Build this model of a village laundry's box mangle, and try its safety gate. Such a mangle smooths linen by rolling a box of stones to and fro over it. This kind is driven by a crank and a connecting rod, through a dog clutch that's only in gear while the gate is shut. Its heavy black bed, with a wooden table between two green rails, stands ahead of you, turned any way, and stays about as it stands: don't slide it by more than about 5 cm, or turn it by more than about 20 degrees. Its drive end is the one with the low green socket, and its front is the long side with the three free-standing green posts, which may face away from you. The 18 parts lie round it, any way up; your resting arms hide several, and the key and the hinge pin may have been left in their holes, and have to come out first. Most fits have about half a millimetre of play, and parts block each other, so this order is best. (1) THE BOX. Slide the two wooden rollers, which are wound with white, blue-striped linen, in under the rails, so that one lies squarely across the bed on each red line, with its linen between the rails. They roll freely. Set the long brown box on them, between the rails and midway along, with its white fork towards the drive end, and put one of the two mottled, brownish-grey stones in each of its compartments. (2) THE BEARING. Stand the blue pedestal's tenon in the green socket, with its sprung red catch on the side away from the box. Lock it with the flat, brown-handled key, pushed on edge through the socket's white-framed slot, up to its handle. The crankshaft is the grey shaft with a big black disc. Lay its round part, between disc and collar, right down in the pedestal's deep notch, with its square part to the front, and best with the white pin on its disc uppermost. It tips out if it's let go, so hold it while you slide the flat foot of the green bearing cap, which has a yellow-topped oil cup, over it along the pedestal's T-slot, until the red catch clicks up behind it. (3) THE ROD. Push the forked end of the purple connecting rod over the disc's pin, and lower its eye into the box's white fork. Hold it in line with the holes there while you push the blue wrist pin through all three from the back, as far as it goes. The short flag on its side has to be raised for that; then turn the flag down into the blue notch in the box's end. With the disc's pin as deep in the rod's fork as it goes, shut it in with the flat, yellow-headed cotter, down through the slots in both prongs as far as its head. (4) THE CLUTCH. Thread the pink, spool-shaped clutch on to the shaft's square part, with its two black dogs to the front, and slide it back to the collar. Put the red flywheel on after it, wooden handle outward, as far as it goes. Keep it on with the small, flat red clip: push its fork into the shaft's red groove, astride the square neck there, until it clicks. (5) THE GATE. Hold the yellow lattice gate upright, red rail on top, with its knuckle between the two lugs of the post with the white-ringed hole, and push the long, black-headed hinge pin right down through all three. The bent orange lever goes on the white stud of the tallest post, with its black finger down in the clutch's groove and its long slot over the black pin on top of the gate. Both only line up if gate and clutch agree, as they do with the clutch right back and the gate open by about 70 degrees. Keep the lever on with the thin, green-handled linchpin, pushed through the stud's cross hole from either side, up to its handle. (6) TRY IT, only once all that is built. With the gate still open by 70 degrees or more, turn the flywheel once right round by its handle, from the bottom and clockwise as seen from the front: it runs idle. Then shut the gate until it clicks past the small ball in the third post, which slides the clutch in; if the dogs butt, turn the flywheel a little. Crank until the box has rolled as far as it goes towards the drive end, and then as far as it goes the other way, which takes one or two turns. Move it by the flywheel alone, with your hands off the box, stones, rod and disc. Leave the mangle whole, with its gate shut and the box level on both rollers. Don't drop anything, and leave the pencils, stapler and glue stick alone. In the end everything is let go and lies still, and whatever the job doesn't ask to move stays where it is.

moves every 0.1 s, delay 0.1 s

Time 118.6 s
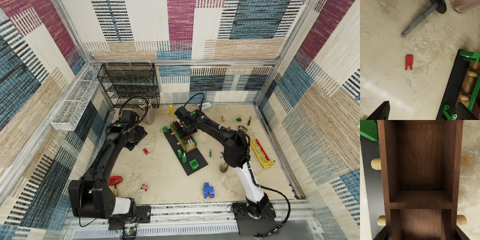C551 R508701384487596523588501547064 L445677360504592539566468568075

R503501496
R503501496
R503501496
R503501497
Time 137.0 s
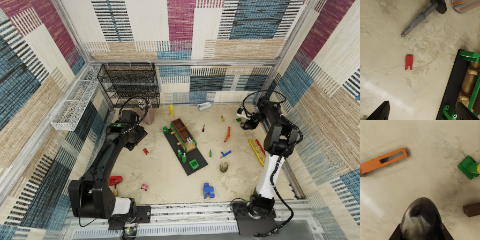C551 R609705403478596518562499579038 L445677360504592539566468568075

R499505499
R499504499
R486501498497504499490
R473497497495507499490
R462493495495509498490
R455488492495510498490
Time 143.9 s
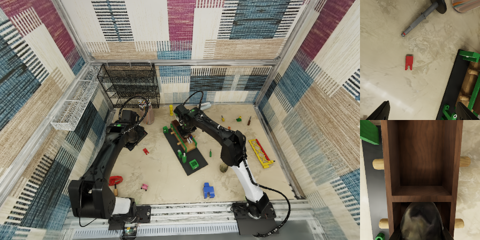C551 R507700385488597522588500548038 L445677360504592539566468568075

R504487499
R503487499
R502489500
R501494500
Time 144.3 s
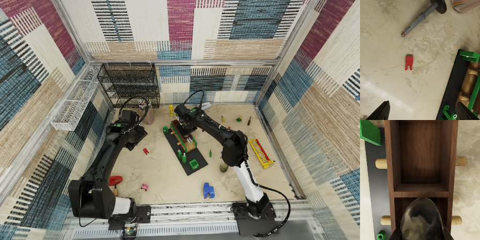C551 R507696385486596524588501548038 L445677360504592539566468568075

hold
R500504499
R500504499
R500504499
R501504499
R501504499
R501504499
R501503500
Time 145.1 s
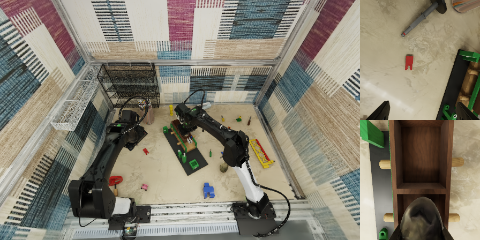C551 R508696385486596524588501548038 L445677360504592539566468568075

R500502500
R500502500
R500502500499500499514
R500502500499500499508
R500502500500500499507
R500504500
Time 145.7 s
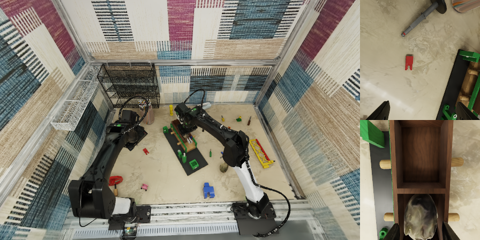C551 R507695385486596524588501548047 L445677360504592539566468568075

R501505499
R501505499
R501505499
R503498495498500498500
R506491492497500498500
R504483492499500499500
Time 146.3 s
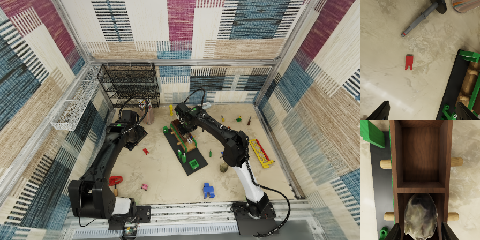C551 R508694384486596523588501548046 L445677360504592539566468568075

R501477494501500501500
R500482495
R500484497
R500487498
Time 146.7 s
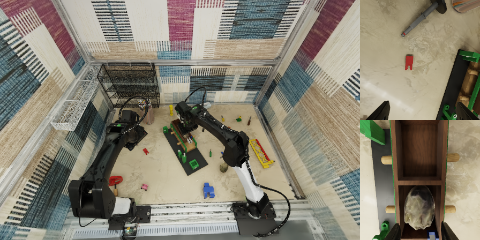C551 R509692384487597522588501548046 L445677360504592539566468568075

R499486498
R499486499
R499486499
R499487499
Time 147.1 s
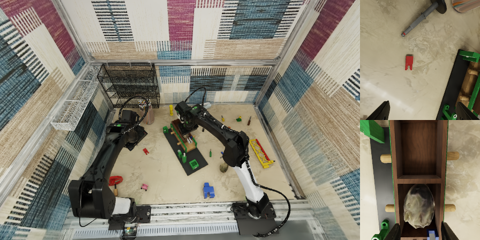C551 R509692383487597522588501548046 L445677360504592539566468568075

R499488499
R499489500
R499494500
hold
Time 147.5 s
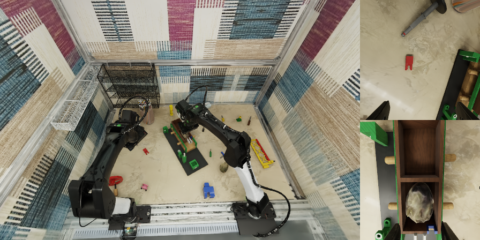C551 R509688383485596524588501548046 L445677360504592539566468568075

R500503499
R500503500
R500503500
R500503500
R500503500
R500503500
R500503500
R500503500
R500503500
R504504494500508499516
R507505488501516498516
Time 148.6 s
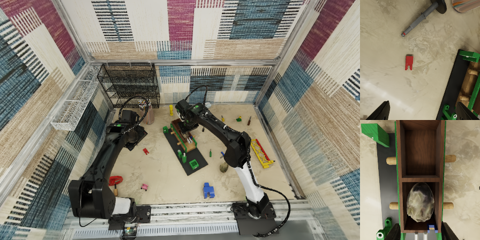C551 R509688383486596524588501547052 L445677360504592539566468568075

R511505480502522497510
R512499478505525498500
R515495475508527499500
R520496473509528499500
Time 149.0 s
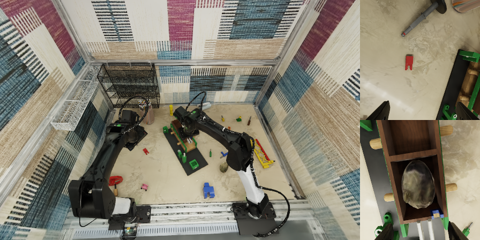C551 R512692373497597525596495529062 L445677360504592539566468568075

R516497483508522500500
R517499484509521500500
R520502482510522500500
R520503482508519499500
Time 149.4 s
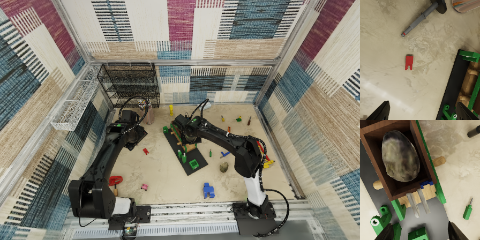C551 R518693364505595530599492509062 L445677360504592539566468568075

R521502480509519499500
R523502481511520500500
R525504482510518499500
R527504480511518500500
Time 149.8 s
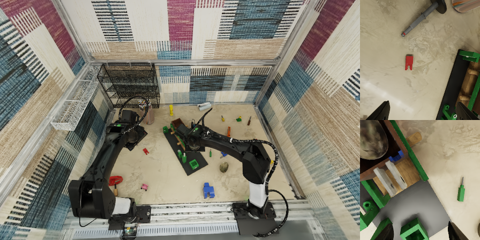C551 R525696354513593533599489492062 L445677360504592539566468568075

R528503481513519500500
R529504482512518500500
R530504482513517500500
R533506483514518501500
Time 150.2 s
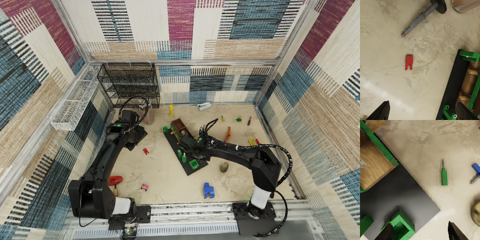C551 R532698346519590539597490477062 L445677360504592539566468568075

R533507483514516500500
R534507483515516501500
R535507484516516501500
R536507484515515501500
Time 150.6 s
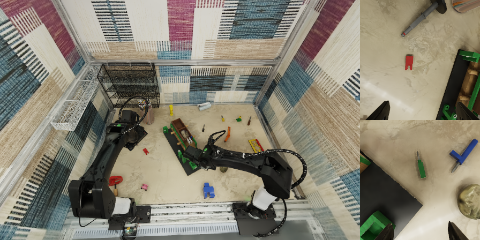C551 R542701338524586546593494463062 L445677360504592539566468568075

R535506486514513501500
R531506489513511501500
R529505491512509500500
R525504493510508500500
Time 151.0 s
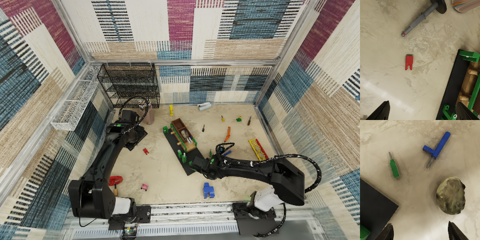C551 R551704333528581551588500453062 L445677360504592539566468568075

R520503496508506499500
R517502497506504498500
R516502497505502497500
R516503497504501496500
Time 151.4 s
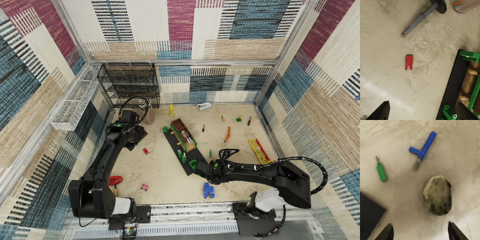C551 R555705331529579554586503449062 L445677360504592539566468568075

R515503497503501496500
R515502497503500496500
R515502496503500496500
R514502497503500496500
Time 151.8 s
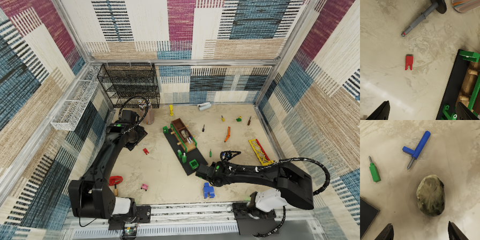C551 R557706329529579554586503449062 L445677360504592539566468568075

R512501499502500496500
R510500500502500496500
R509500501502500496500
R509500501502500496500
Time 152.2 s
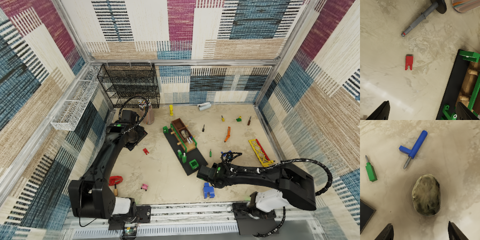C551 R558707328529579555586503449062 L445677360504592539566468568075

R509500501502500496500
R509500501502500495500
R508500501502500496500
R505499501501500497500
R504500500
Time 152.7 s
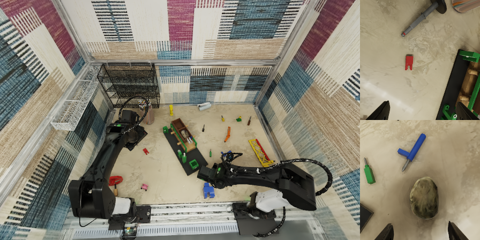C551 R559707329531577556586502450062 L445677360504592539566468568075

R503500499
R502500499
R502500499
hold
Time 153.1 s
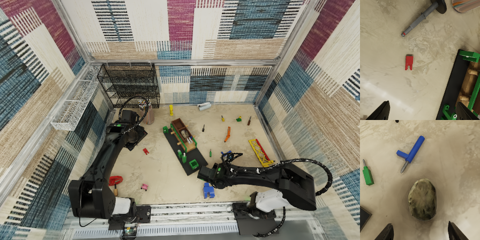C551 R560706329532576556586501450062 L445677360504592539566468568075

hold
hold
hold
R499506507501499502500
R498512513501498503500
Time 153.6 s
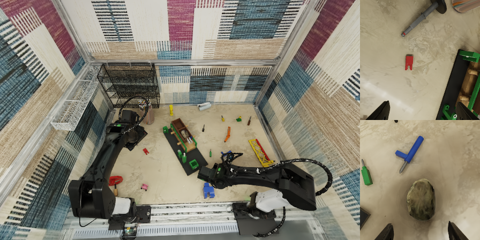C551 R560707329532576556586501450062 L445677360504592539566468568075

R501516517501498503500
R500515517501498503500
R496511514501497503500
R495510511501497502500
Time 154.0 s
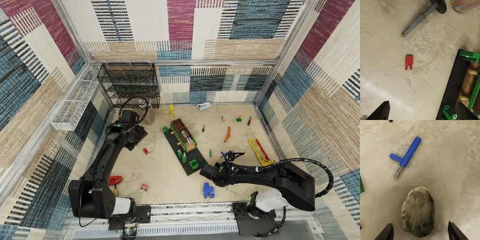C551 R563711332532576556586501449062 L445677360504592539566468568075

R496509510501497502500
R498510509
R498508508
R498507507500499501500
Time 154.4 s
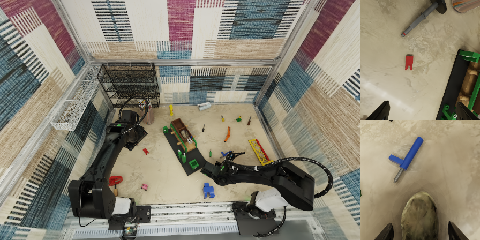C551 R564713334531576556586502450062 L445677360504592539566468568075

R499507506
R501508504500500500500
R502507503
R500505503
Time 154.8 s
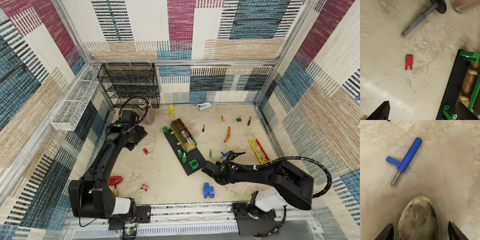C551 R565715335532576556586501449062 L445677360504592539566468568075

R498503504
R496502504
R496502503
R497502503
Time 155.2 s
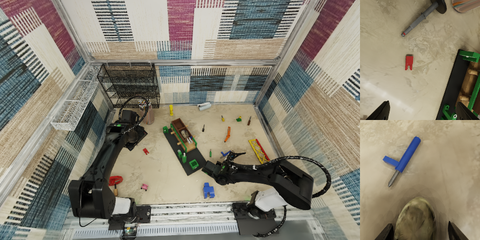C551 R565715335532576556586501449062 L445677360504592539566468568075

R497502503
R498502502
R498501501
hold
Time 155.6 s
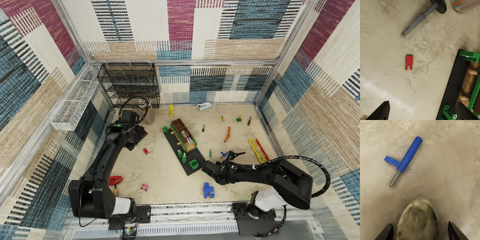C551 R565716335532576556586501450062 L445677360504592539566468568075

hold
hold
R500500500499500499460
R500500500499500499460
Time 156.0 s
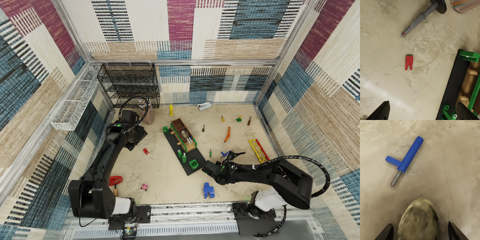C551 R565716336532576557586501450045 L445677360504592539566468568075

R499500500499500500460
R500500500499500500461
R500500500499500500461
R500500500499500500461
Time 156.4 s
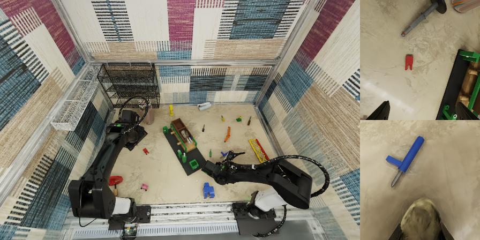C551 R564716336531576557587502450039 L445677360504592539566468568075

R502493498499500499490
R504487496498500497490
R504481496498500498490
R500476498
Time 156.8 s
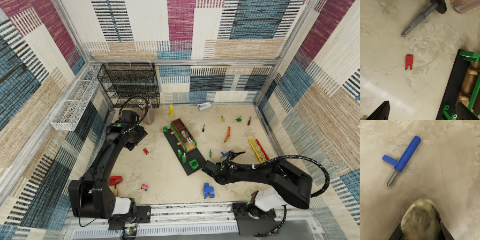C551 R566715335534577554587497450039 L445677360504592539566468568075

R496474502502500503490
R494474503503500503490
R495481503503500503490
R496487502502500502490
